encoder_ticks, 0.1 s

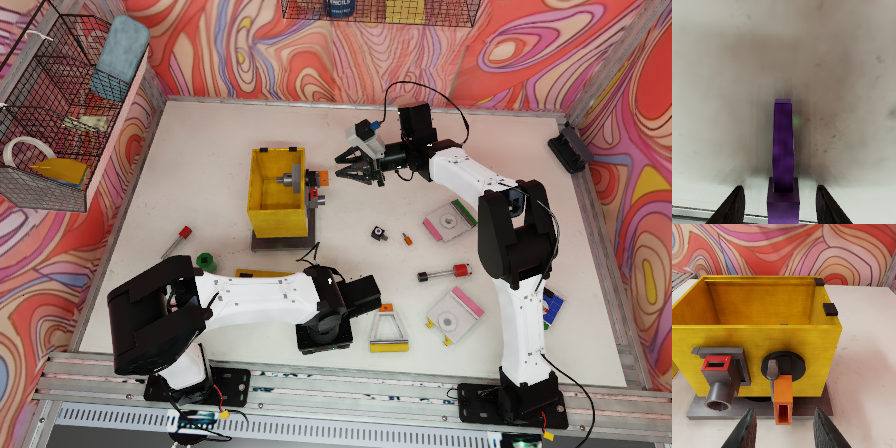R joints 23 132 102 -11 -67 -39, 444 50 143, -9 96 -26, 100 9 0, 34. L joints -66 95 53 -50 6 -78, 91 61 16, -11 -1 -99, 22 -98 -1, 44. Camera -87 24 853, 48 3 -88, 6 -100 0
2307,3555,3212,1926,1281,1606,34,1299,3126,2657,1477,2114,1158,44

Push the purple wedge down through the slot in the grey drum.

2307,3555,3212,1926,1281,1606,34,1297,3127,2655,1488,2114,1156,45
